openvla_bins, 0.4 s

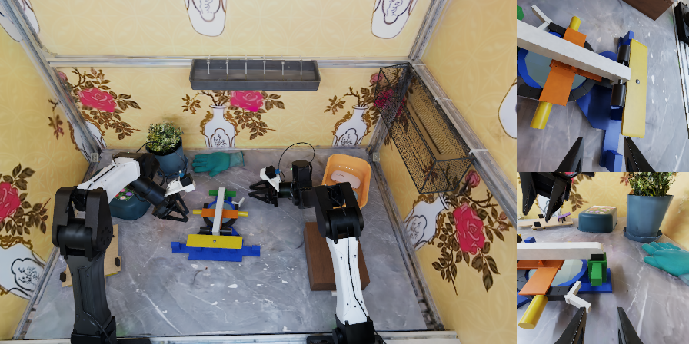R -19 67 1040, -99 4 14, 6 -77 64, 28. L -231 134 920, 69 61 39, 13 43 -89, 37. Camera 902, 1 -65 -76

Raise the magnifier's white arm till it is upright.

128 129 128 128 128 128 77 136 129 133 127 144 143 100
